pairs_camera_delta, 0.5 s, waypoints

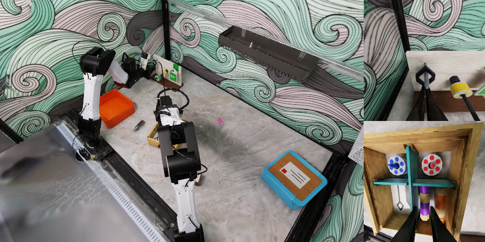R -55 74 936, -2 42 91, 91 39 -16, 26. L -172 -325 1217, 63 -46 63, 77 48 -42, 5. Camera 821, 0 -64 -77

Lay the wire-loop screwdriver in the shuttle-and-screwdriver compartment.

R: position x=+1 y=-16 z=-27 rotation rx=+0.1 ry=+0.3 rz=-0.1 grip=-1 | L: grip=-5
